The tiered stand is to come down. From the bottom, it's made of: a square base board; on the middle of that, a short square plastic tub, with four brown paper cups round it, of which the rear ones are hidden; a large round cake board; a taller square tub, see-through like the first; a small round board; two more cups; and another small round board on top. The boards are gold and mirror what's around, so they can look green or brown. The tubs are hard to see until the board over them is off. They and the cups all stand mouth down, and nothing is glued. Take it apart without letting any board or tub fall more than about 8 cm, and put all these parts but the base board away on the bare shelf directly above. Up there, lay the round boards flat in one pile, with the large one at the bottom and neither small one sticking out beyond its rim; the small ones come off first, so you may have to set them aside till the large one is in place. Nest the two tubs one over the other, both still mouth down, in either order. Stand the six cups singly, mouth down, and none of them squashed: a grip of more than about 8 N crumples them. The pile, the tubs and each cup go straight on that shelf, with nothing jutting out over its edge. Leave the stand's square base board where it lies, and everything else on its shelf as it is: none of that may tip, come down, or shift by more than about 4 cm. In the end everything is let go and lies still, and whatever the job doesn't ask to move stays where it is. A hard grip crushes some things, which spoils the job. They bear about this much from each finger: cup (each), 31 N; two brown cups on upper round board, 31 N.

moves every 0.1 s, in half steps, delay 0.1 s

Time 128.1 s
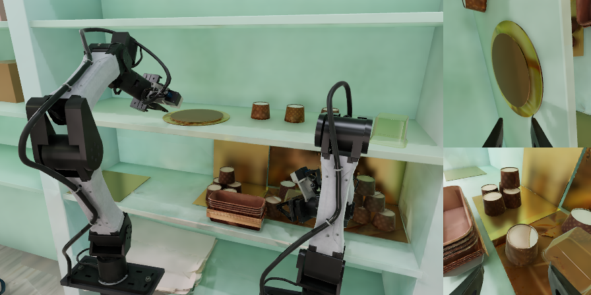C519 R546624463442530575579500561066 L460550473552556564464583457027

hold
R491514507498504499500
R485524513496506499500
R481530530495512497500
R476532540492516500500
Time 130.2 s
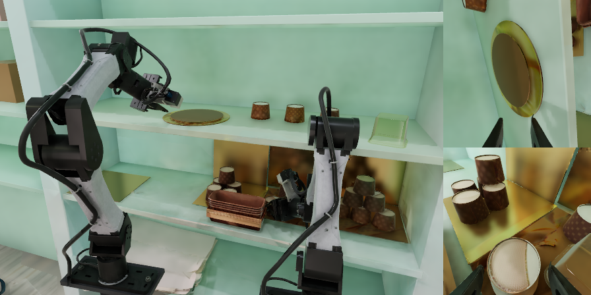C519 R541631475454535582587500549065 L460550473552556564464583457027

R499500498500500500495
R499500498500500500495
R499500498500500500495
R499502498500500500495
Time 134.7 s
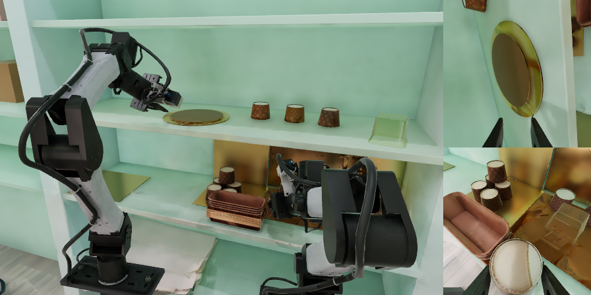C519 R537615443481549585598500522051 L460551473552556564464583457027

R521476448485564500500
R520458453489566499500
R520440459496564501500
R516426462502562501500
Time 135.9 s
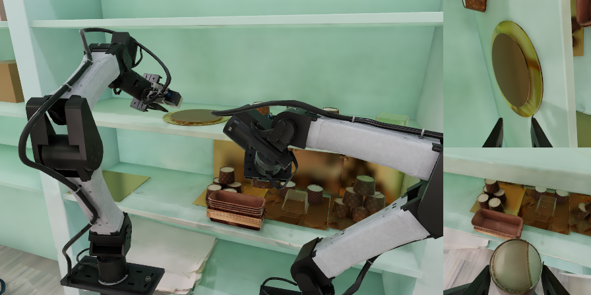C519 R521575426505555583599506490051 L460551473552556564464583457027

R483352530527486494500
R504362528526488491500
R537392527523494485500
R552414531518498484500
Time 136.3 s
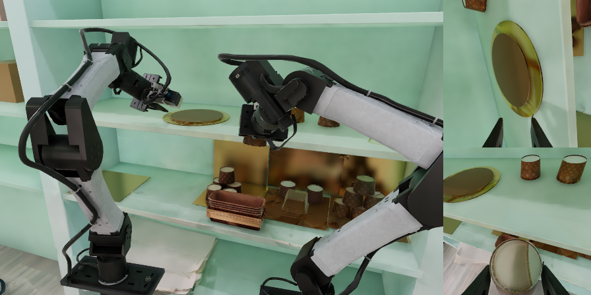C519 R520551431498542591599511497051 L460551473552556564464583457027

R573454531511504480500
R584478533505506480500
R588496531501506481500
R583512531497504482500
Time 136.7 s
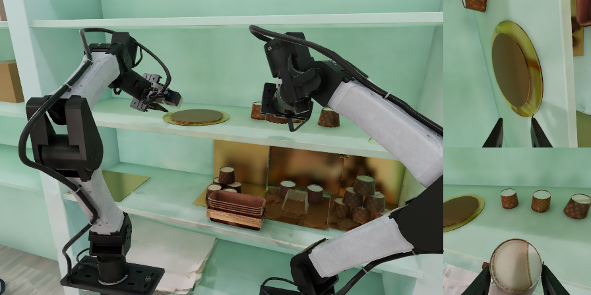C519 R537541436510533594599509486051 L460551473552556564464583457027

R577512530498502484500
R573500531501500487500
R571504532501500489500
R570516534497500490500
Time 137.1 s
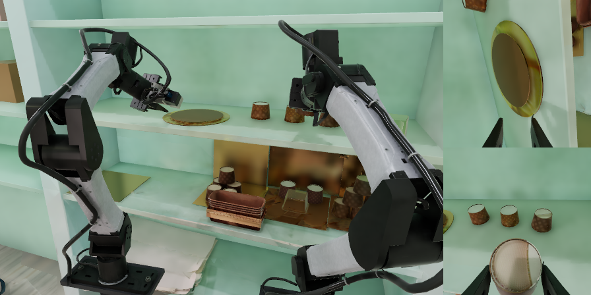C519 R555538440523526594597505475051 L460551473552556564464583457027

R555542541490498493500
R544558546486496496500
R526570541489494499500
R514572529493496498500
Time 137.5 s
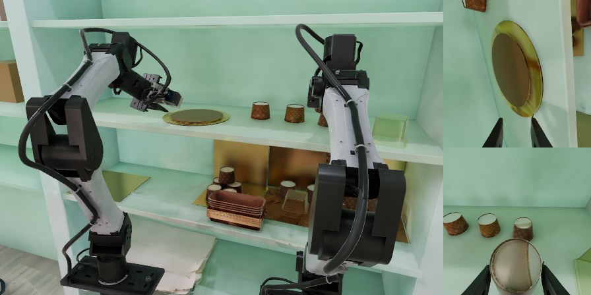C519 R565541445528525593596502471051 L460551473552556564464583457027

R505584524488496501500
R505596524480498503500
R505572517482500503500
R506548513486500502500
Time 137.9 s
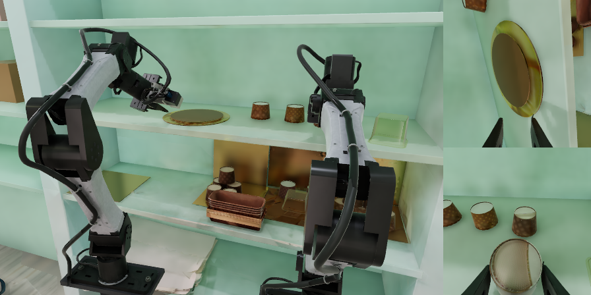C519 R565552448525530592596501473051 L460551473552556564464583457027

R505528509492502500500
R504524507492502502500
R504526507492502502500
R504524507492502502500
R504522505494500502500
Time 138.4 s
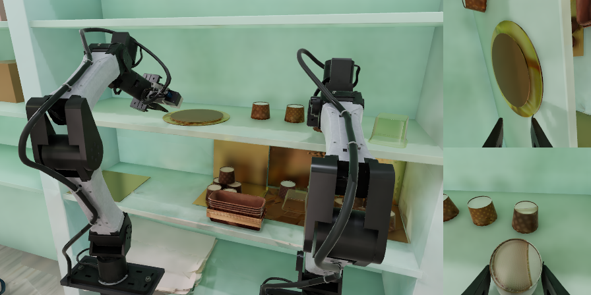C519 R565553448525531592596501474051 L460551473552556564464583457027

R501516504
R500508500
hold
hold
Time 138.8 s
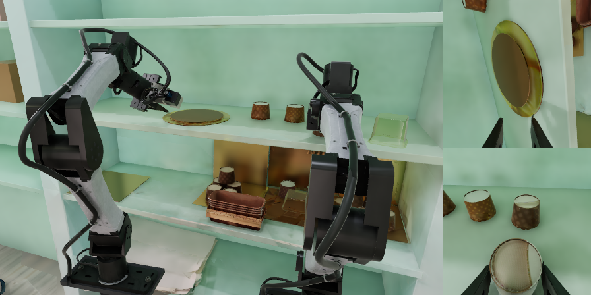C519 R565556449525533591596501474051 L460551473552556564464583457027

hold
R502498499500502500527
R502498499500502500527
R500498500500500500513
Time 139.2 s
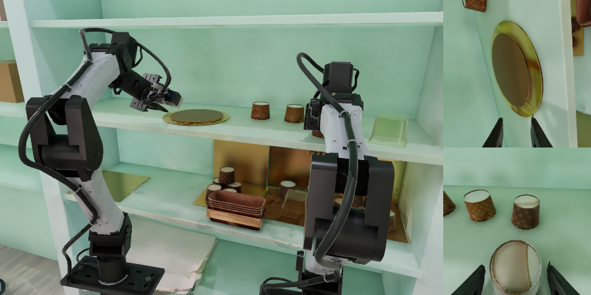C519 R565556449525533591596501474077 L460551473552556564464583457027

hold
hold
hold
R496464485508500498514
R491428469517500495514
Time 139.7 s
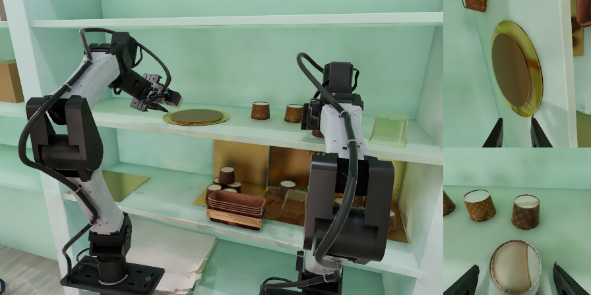C519 R565556449525533591596501474084 L460551473552556564464583457027

R484412450515500496507
R478404436513500494500
R470432444506500498500
R465462456500502500500
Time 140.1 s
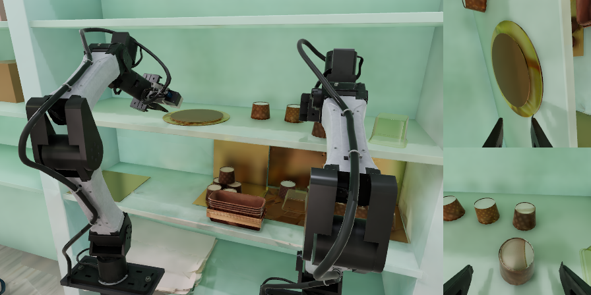C519 R562545440525529592597500474091 L460551473552556564464583457027

R453504480488504503500
R445524490485510504500
R445518490489516505500
R452510491493524504500
